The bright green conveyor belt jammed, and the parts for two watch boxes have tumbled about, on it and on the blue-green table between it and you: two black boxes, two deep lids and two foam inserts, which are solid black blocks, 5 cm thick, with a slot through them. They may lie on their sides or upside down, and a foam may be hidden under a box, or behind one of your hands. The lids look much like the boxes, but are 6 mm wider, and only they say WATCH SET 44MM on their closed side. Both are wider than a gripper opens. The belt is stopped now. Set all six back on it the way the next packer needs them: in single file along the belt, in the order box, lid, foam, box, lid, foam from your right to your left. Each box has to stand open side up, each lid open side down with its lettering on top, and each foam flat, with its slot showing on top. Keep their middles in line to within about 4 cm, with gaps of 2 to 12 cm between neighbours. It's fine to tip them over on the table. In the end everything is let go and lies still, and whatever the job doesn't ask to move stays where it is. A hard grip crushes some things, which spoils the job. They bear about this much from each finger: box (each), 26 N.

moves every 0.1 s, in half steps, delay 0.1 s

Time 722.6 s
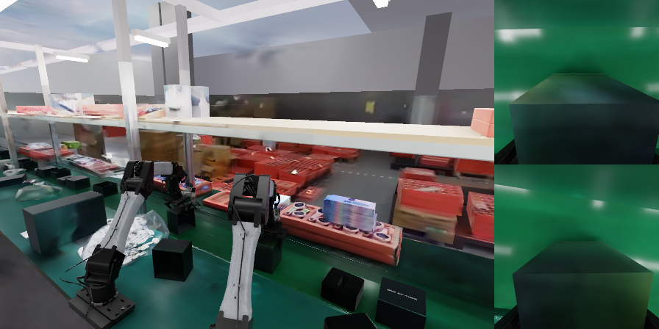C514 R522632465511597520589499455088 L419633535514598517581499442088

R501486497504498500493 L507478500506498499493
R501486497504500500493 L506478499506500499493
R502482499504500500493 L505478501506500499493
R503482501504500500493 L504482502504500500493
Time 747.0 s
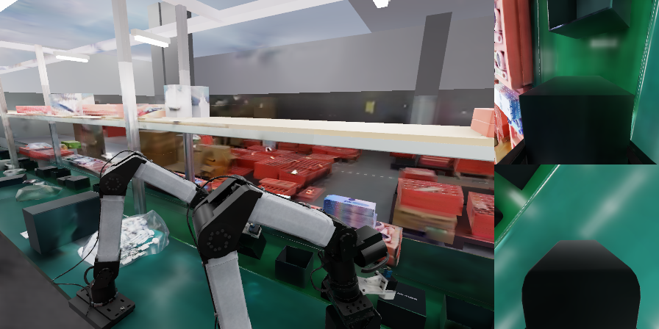C514 R561625367526596504513500401048 L502621461555572543462567436075

R499494498 L554496563530506480500
R500494500 L545498552525506480500
R503494501 L542500543522506482500
R504494500 L535508540519504484500
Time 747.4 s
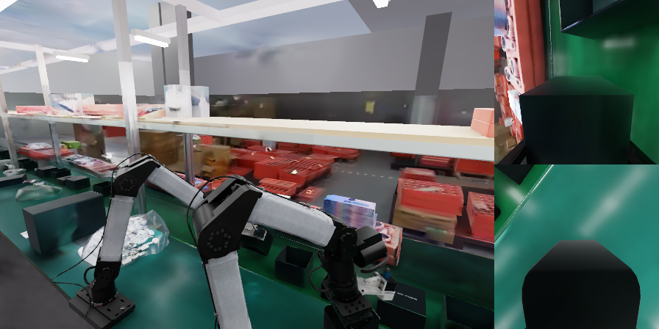C514 R561625367525597503513500401048 L508623467560564547463575445075

L527510533514502489500
L521510527513502490500
L516508523510500489500
L515512521510500489500
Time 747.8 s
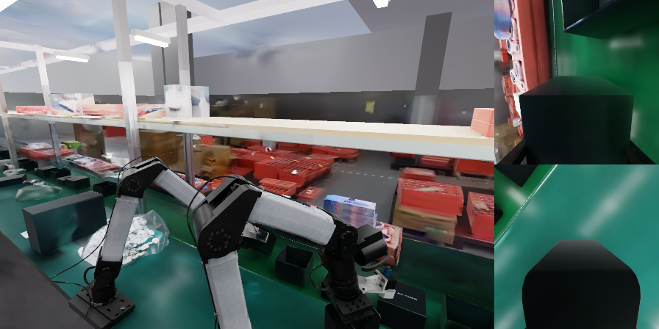C514 R561624367526597504513500401048 L510625469562562549464577448075

L511516522508500490500
L510522520508500493500
L506526518506500494500
L504524514506500494500
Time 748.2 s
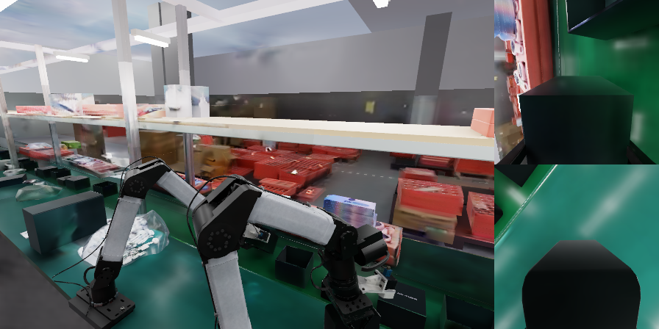C514 R561624367526597504513500401048 L511626471563560550465579450075

L503518512506500494500
L501512513504500495500
L501510513504500495500
L500512512
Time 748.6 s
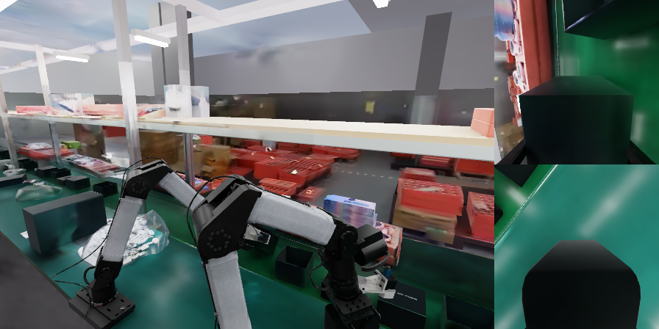C514 R561624367526597504513500401048 L511627471563559550465579450075

L502512511
L502510508
L503504505
hold
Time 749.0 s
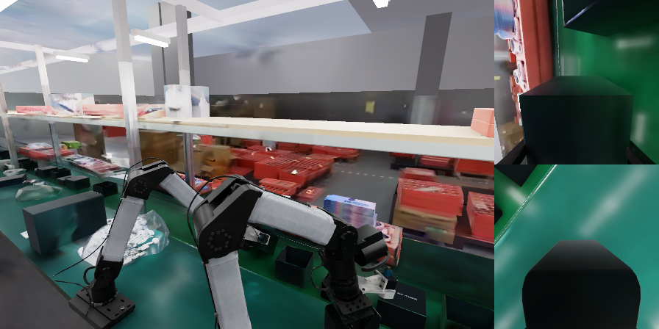C514 R561624367525597503513500401048 L511628472564557551466581451075

hold
hold
hold
hold
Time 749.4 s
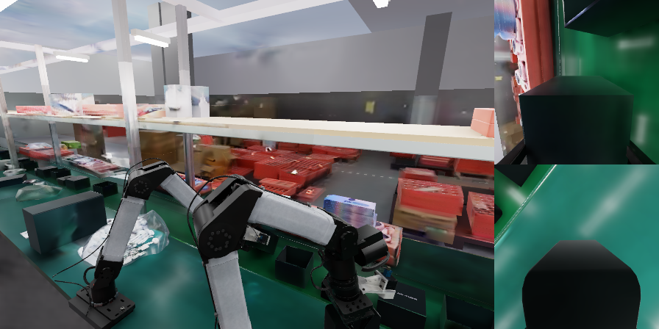C514 R561624367525597503513500401048 L512628472564557551467581452075

L498510497500500500520
L496516493500500500520
L492526491500500500512
L493530488
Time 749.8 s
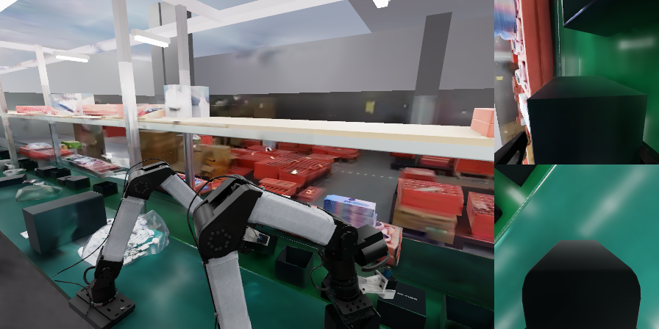C514 R561624367525597503513500401048 L511630472565557551467581452094

R487492524498490497500 L491532485
R472482547498478492500 L491530482
R459474564497470488500 L486526480
R452466568496468486500 L485522479
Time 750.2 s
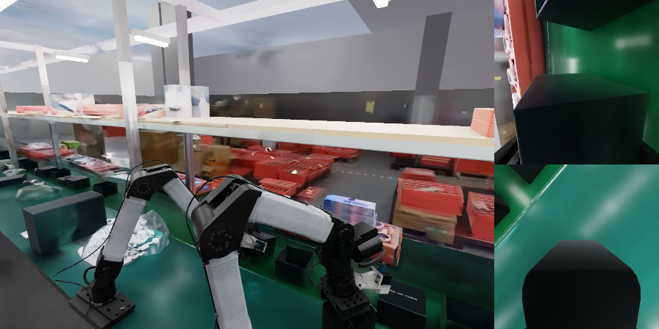C514 R559622374528596506523499403048 L508636471564558551466580451094

R448470561495470487500 L484510477
R445478556493472488500 L485498474
R447480555491474489500 L483486475
R448476554493474488500 L477480474
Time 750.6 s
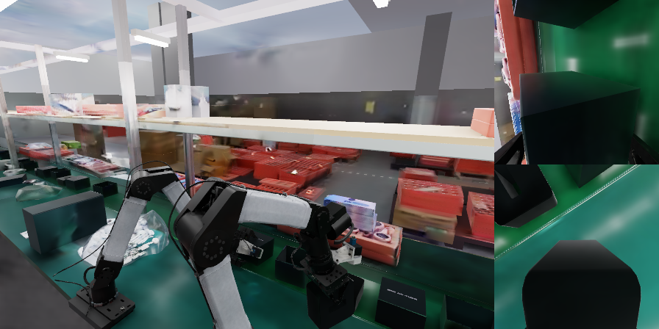C514 R552617386533594511542496409048 L505639468564557551466581452094

R452474552492476486500 L467468468
R456468554495476484500 L460458461
R459462557496474481500 L449452458496494498500
R460462559498474480500 L444446461496490498500
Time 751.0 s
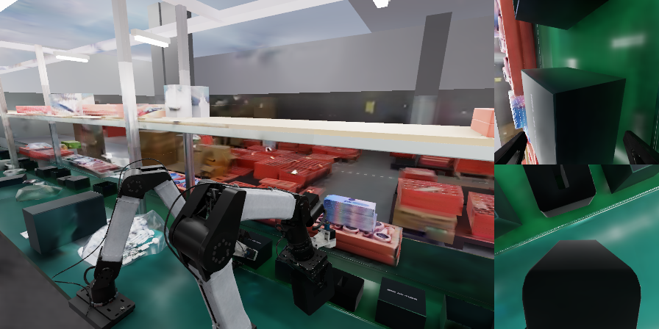C514 R543614397536592514557490419048 L499636462565557550466581452095

R461466560498474480500 L437450480490480494500
R461472560496476481500 L430458495483470491500
R461478560496476481500 L422466514476462491500
R463484562494476482500 L417470521471456490500
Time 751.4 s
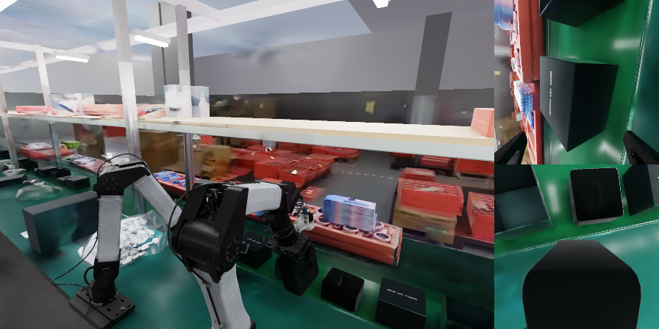C514 R536610408540589521570485431048 L490628459564556553475580445095

R463488562494474482500 L414470531469452488500
R466488567496474481500 L411474527468450489500
R465490570498472480500 L409478524466452490500
R464490575499470479500 L408480522466452490500
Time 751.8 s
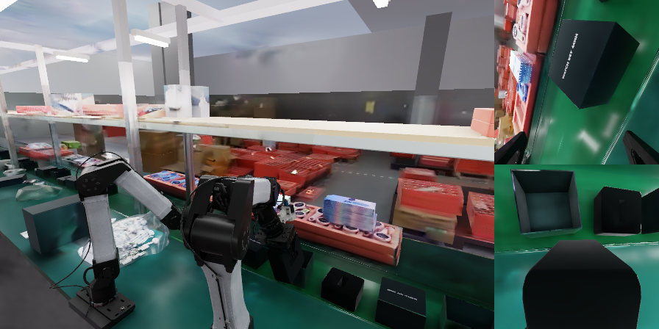C514 R528609418541588524579478444048 L479622465556559558495573431095

R463490578500470481500 L408480522466452490500
R463488578502470480500 L411480518466452490500
R464488580502470480500 L413478517465454488500
R461488579501468478500 L415472518465454488500
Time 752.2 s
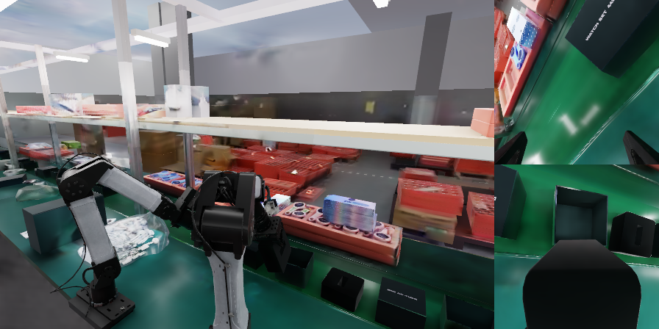C514 R521609430542586530586471459048 L465619471545565562517562423095

R460488582501468478500 L421462519466454486500
R459490580502466480500 L424460517466456483500
R459490580502468480500 L424462513466456483500
R459490580500466481500 L422466509466456486500
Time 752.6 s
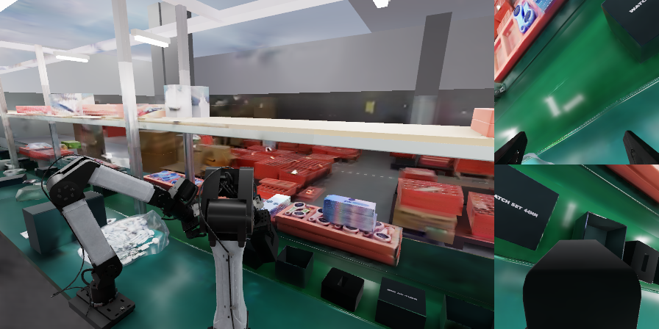C514 R514609442543583536590464475048 L453614477536570562541548422095

R457488584500466481500 L423466508466458486500
R456490582500466481500 L423464508466458483500
R455490581502466480500 L422464507466458483500
R454492579500466481500 L426462505466458483500
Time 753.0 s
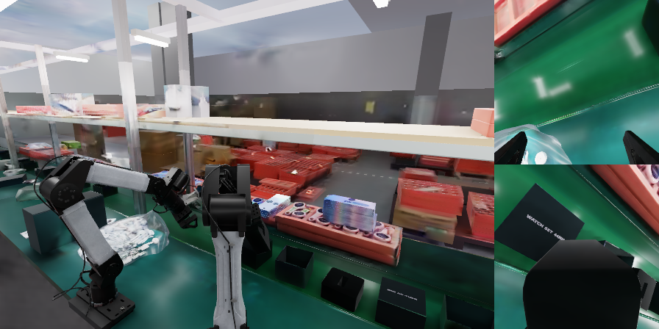C514 R507609455541581542590458492048 L441610482528576559562533428095

R452492580500466481500 L428460504466458483500
R451492583500464481500 L429464503465460484500
R450492581500464481500 L428472501463460485500
R449494579500464481500 L429478498461460486500
